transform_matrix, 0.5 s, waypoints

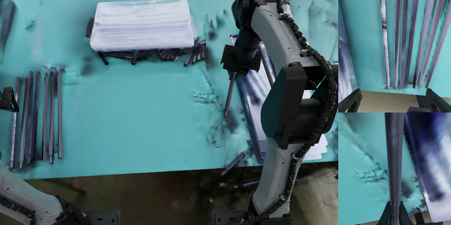R 404 -200 114, -7 1 -100, -29 -96 1, 12. L 285 455 123, 0 -1 -100, 20 -98 1, 93. Camera 3 -1 709, 43 -1 -90, 0 -100 1
right matrix: 0.955 -0.289 -0.067 0.404 -0.289 -0.957 0.010 -0.200 -0.067 0.010 -0.998 0.114; gripper: 0.012
left matrix: 0.981 0.195 -0.004 0.285 0.195 -0.981 -0.006 0.455 -0.005 0.006 -1.000 0.123; gripper: 0.093

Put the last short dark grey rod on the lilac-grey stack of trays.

right matrix: 0.994 0.111 -0.004 0.423 0.111 -0.994 -0.006 -0.298 -0.005 0.006 -1.000 0.101; gripper: 0.000
left matrix: 0.981 0.195 -0.004 0.284 0.195 -0.981 -0.007 0.455 -0.005 0.006 -1.000 0.123
